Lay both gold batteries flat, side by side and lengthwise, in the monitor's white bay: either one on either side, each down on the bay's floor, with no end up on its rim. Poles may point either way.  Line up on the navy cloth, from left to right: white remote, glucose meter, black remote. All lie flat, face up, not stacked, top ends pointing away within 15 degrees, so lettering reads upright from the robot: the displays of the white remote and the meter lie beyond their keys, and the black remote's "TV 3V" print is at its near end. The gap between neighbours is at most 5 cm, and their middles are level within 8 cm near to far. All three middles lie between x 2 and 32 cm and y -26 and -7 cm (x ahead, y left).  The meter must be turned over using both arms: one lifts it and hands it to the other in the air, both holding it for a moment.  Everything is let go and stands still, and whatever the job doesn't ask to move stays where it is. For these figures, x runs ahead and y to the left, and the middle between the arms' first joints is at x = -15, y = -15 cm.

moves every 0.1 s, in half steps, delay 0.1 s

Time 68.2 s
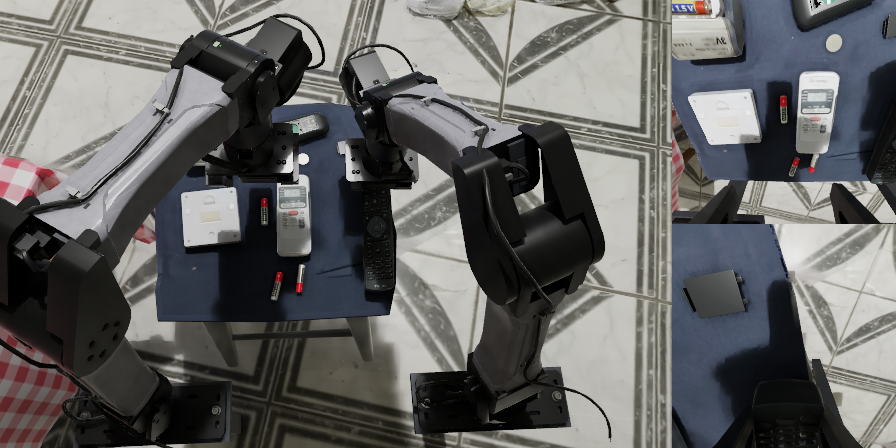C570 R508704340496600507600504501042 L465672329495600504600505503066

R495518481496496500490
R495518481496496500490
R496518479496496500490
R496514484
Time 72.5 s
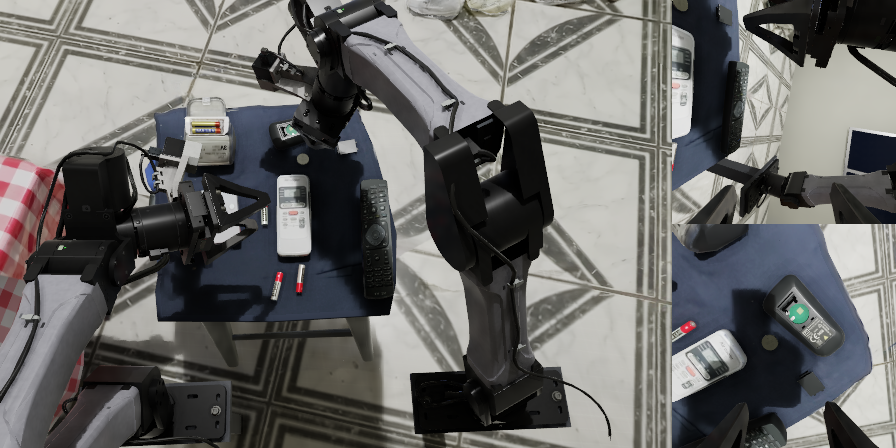C570 R487686356480598509540500592055 L469665314591528531526404510066

R464498510502442504500 L510446487519502439500
R463498509502442504500 L508446491520504454500
R463500509502442504500 L506456490517504466500
R464502507501442503500 L503464488515504478500
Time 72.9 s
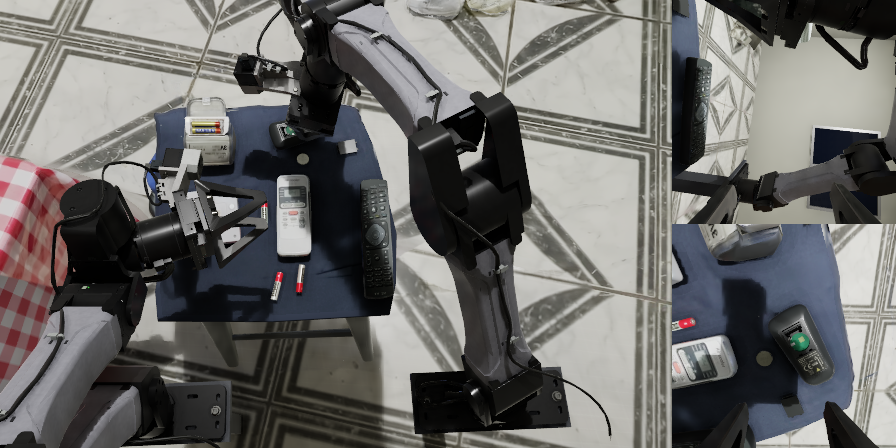C570 R481686361477597507514496599055 L471662314594508534505400508066

R465504505501444503500 L503468488514504487500
R466506503499444502500 L501476491513504494500
R467508502498444503500 L501492491507504495500
R475518495495454501500 L501500491504504498500
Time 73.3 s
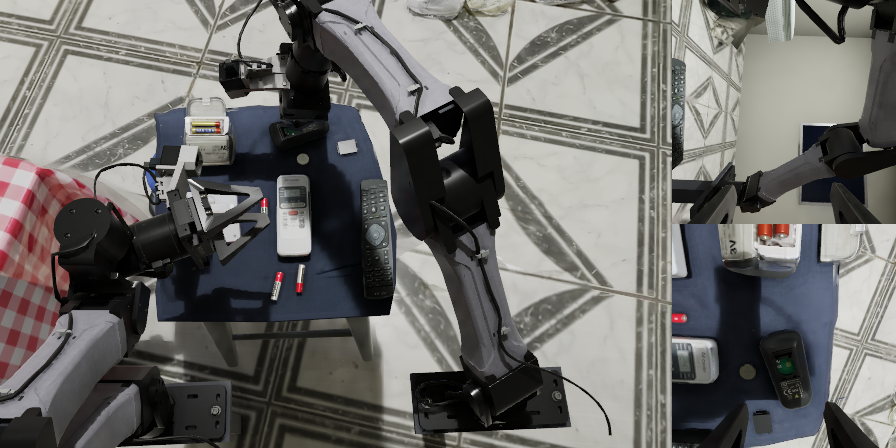C570 R475687366474596505487491599055 L471657313594501533500400502066

R485526487493466500500 L500508493
R493528480489476498500 L499508495
R491522483491484499500 L499508497
R491520488493488500500 L499504497
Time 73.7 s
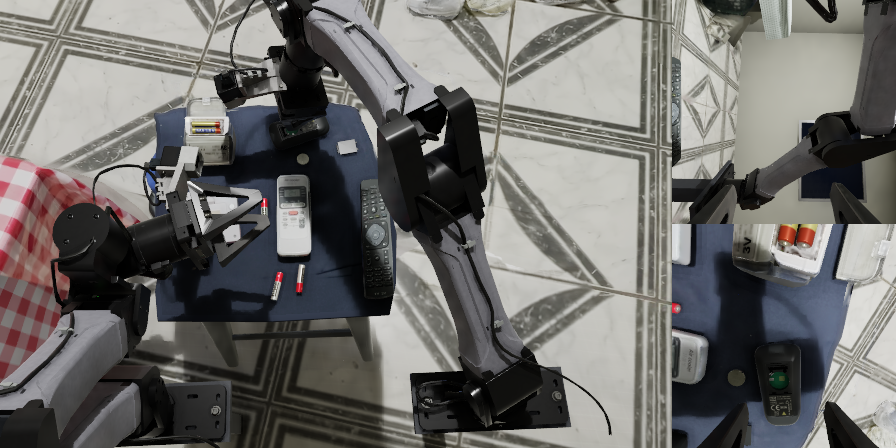C570 R474690366474597501474492596055 L471658312595500532499400502066

R491520488493490500500
R490518490493490500500
R489520491494490503500
R491514492494492503500
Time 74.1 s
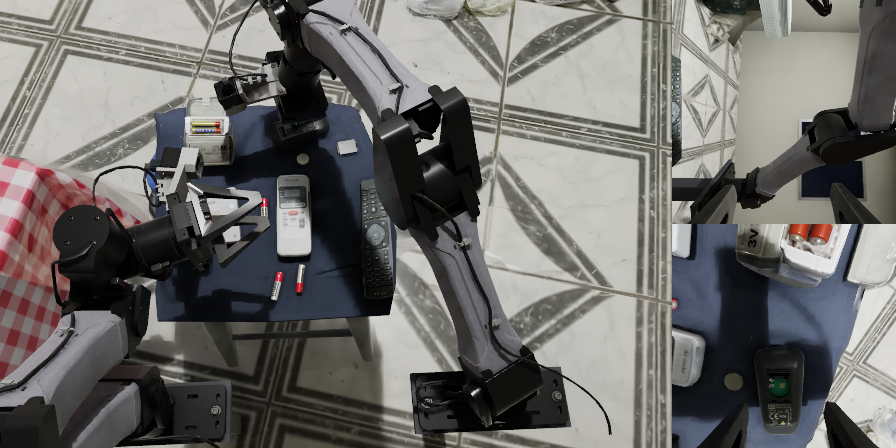C570 R473693366475597499469493595055 L471658312595500532499400502066

R492508491494496503500
R493504492494498503500
R493504492495498501500
R493504492495498501500
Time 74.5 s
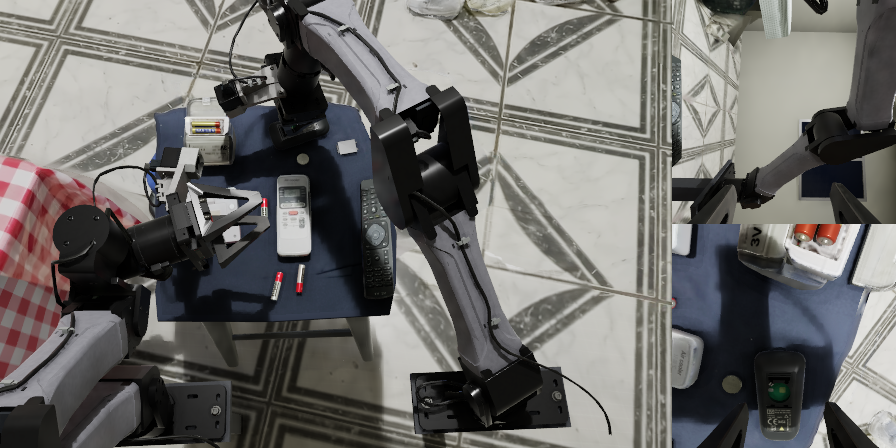C570 R473693366475597499468493594055 L471658312595500532499400502066

R493504492495498501500
R496504491495500501500
R499502490
R500500493
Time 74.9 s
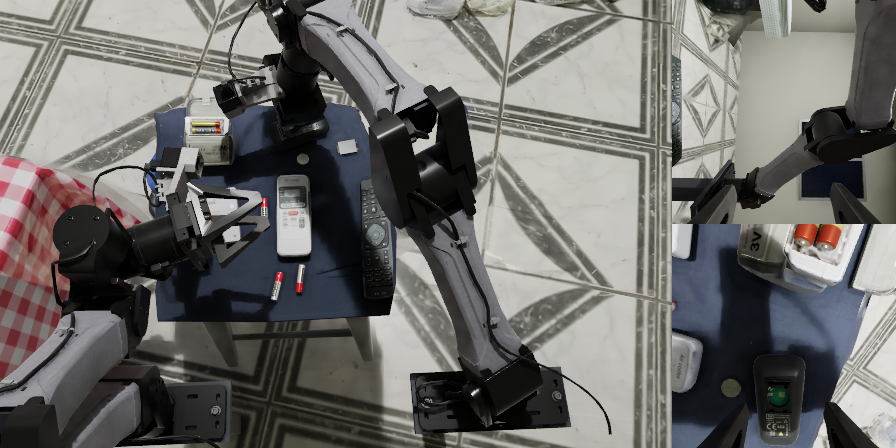C570 R472694365474596498468494594055 L471658312595500532499400502066

R501500494
R500500496
hold
hold
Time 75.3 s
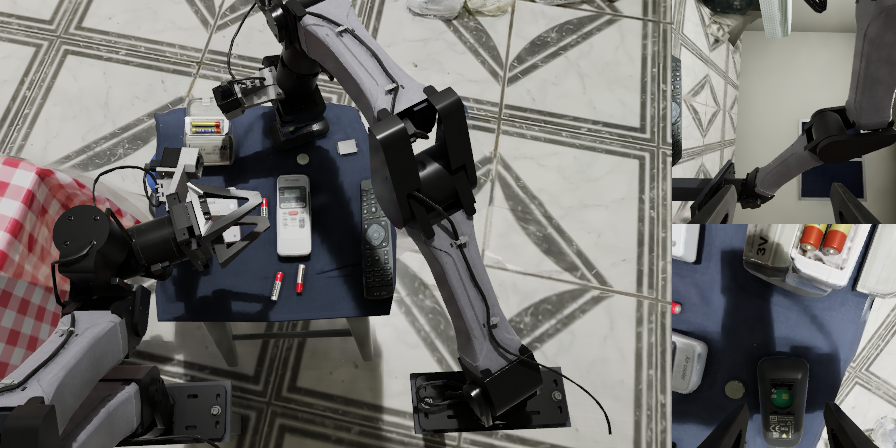C570 R472694365474596497467494594055 L471658312595500532499400502066

hold
hold
R497508501498500499513
R495516501500502500513
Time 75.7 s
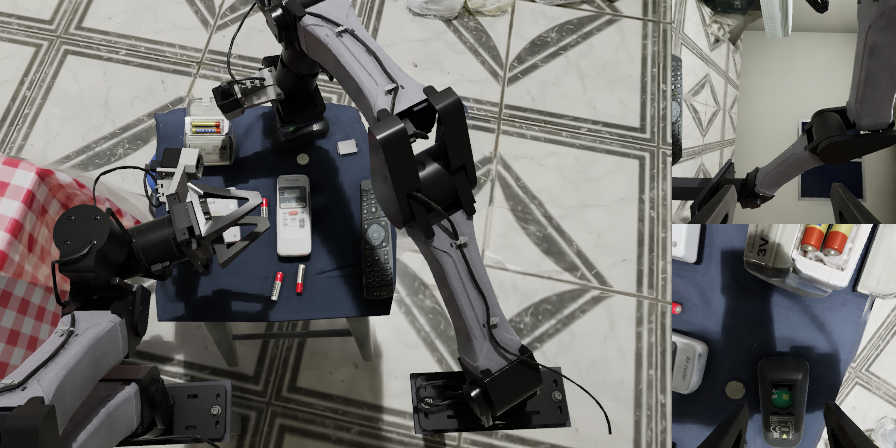C570 R472694365474596497467495594061 L471658312595500532499400503066

R495518501500502500507
R494522503
R492526507
R492522509
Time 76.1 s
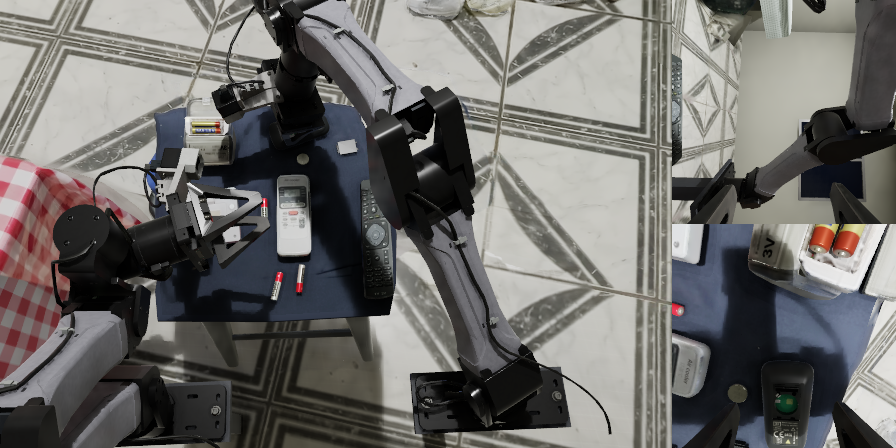C570 R472695364474597495467496594068 L471658312595500532499400502066

R492524509
R495526509
R495526509
R495522509
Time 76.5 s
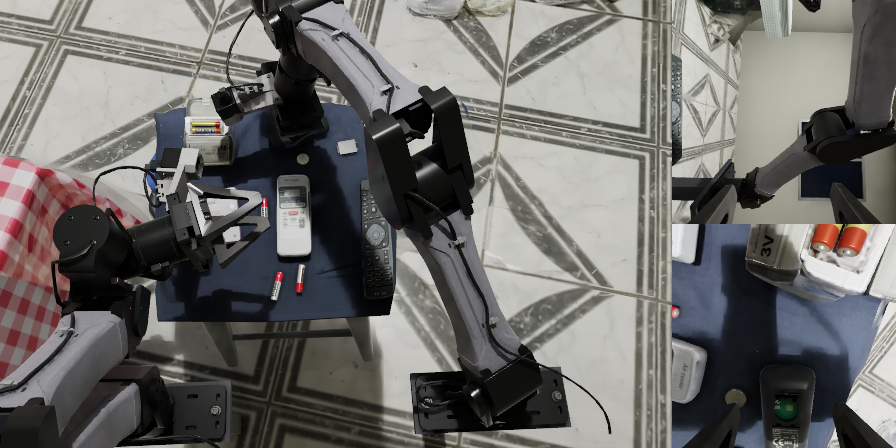C570 R472697364475597495467496594068 L471658312595500532499400502066

R494518510
R495518509
R495516509
R495516509
